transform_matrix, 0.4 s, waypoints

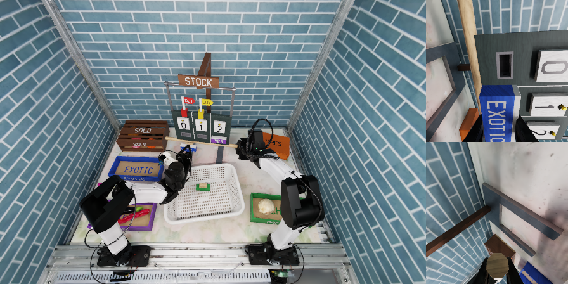R 460 -186 163, 71 33 -63, -69 10 -72, 18. L 407 61 203, 99 -14 -3, 3 -4 100, 33. Camera -126 -51 893, 64 -1 -76, -1 -100 1
right matrix: 0.174 -0.686 0.706 0.460 -0.939 0.100 0.329 -0.186 -0.296 -0.720 -0.627 0.163; gripper: 0.018
left matrix: 0.143 0.025 0.989 0.407 0.989 -0.038 -0.142 0.061 0.034 0.999 -0.031 0.203; gripper: 0.033

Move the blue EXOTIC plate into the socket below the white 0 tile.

right gripper: 0.000
left matrix: 0.151 0.008 0.988 0.428 0.989 -0.003 -0.151 0.088 0.002 1.000 -0.008 0.213; gripper: 0.000
